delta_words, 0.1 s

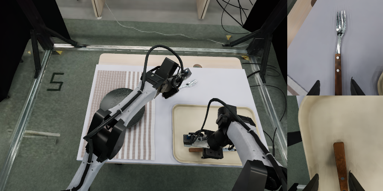R 250 766 165, -19 98 -10, 11 13 99, 43. L 140 734 452, 44 80 40, 46 19 -87, 43. Camera 798, 1 88 48, 100 -1 0

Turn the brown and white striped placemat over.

R up 55 away 25 tipaway 5 cw 2 open 1 L left 34 up 31 near 37 tipaway 1 cw 4 tipleft 4 open 1
